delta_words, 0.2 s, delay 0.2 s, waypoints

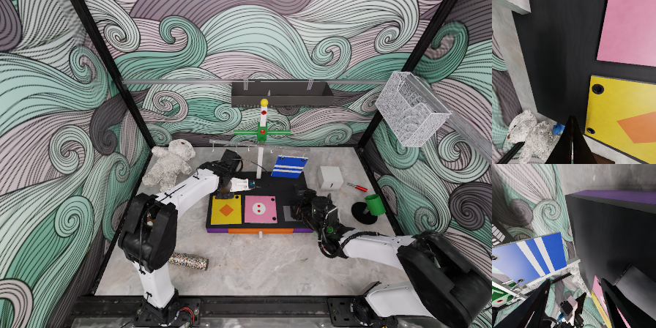R 190 673 417, -30 35 89, -14 90 -40, 75. L -80 696 456, 1 91 41, 4 41 -91, 0. Camera 792, 0 76 65, 100 0 0

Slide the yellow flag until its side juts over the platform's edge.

R away 1 tipaway 0 L left 1 down 17 near 1 ccw 1
